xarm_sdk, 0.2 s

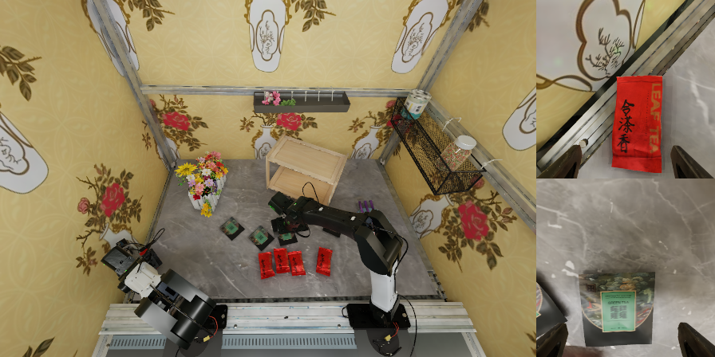R 304 -16 50, 24 4 -97, 21 -98 1, 90. L 159 531 54, 41 41 -82, 69 -73 -2, 76. Camera -116 71 883, 64 -1 -77, -1 -100 0
right.set_servo_cartesian([304.2, -15.9, 50.2, 179.5, -14.3, 12.5])
right.set_gripper_position(841)
left.set_servo_cartesian([158.8, 531.1, 53.8, -178.5, -35.0, 42.4])
left.set_gripper_position(712)

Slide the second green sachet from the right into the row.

right.set_servo_cartesian([303.3, -14.1, 47.9, 179.5, -13.9, 12.9])
right.set_gripper_position(849)
left.set_servo_cartesian([168.1, 530.3, 54.6, -180.2, -37.0, 41.5])
left.set_gripper_position(702)
